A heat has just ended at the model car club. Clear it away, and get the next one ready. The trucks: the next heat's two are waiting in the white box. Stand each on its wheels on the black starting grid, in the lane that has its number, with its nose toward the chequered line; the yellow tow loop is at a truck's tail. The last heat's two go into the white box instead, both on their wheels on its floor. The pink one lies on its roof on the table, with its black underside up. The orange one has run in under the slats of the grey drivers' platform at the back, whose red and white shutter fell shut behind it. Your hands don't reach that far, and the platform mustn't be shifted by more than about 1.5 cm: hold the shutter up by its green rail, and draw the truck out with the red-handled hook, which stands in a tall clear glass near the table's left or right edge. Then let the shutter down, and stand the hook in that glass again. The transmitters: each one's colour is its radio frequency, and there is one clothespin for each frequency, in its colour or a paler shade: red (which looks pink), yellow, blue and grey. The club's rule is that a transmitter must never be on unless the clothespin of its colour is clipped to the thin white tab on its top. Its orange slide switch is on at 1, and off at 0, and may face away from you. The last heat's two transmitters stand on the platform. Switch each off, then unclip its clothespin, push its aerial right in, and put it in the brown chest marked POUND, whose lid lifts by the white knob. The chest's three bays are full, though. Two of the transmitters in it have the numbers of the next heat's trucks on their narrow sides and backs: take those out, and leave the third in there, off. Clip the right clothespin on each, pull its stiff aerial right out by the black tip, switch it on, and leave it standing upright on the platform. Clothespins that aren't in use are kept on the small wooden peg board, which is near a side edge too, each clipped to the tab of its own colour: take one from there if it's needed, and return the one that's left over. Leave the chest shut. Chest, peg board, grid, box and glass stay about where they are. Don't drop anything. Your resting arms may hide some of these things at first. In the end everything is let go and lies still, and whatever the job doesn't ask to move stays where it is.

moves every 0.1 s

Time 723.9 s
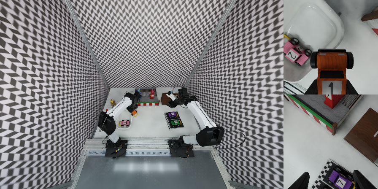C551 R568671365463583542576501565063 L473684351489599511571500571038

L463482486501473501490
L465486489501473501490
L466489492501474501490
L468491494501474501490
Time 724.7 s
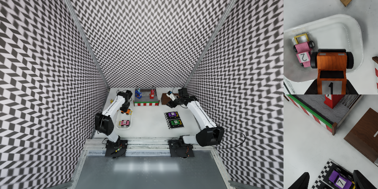C551 R568671365463583542576501565063 L455685351485599503524500597038

L476503500501477501490
L482502500501482501490
L489504500501489501490
L494504499501493501490
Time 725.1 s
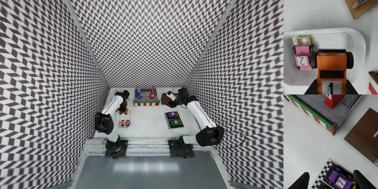C551 R568671365463583542576501565063 L450688352484599500507501600038

L495505498501496501490
L496504499501497501490
L495503500502497501490
L495502500502497501490
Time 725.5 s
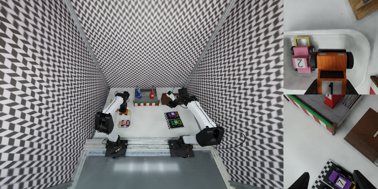C551 R568671365463583542576501565063 L449692352484599500503501600038

L495502500502497501490
L495500500
L496497500
L496495499
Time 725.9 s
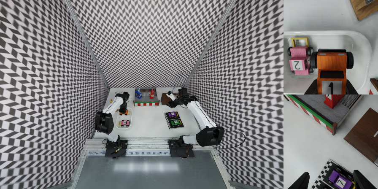C551 R568671365463583542576501565063 L449694352484599500502500600038

L497494499
L496494498
L496494497
L497494497
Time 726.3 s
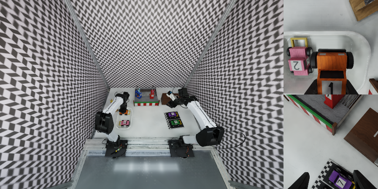C551 R568671365463583542576501565063 L449694352484599501501500600038

L497494497
L498494497
L499494498
L499495499
